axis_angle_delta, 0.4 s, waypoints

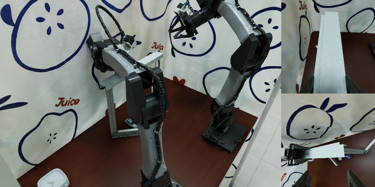R 296 -232 394, 65 51 -56, -3 -73 -69, 55. L 342 -22 300, 1 -87 -50, -100 -4 4, 45. Camera -190 532 743, 53 -60 -60, -75 -66 0

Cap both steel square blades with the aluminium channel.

right position: 0.0 0.0 0.0; rotation: 0.14 0.99 -0.05 0.1; gripper: 5.6
left gripper: 8.4
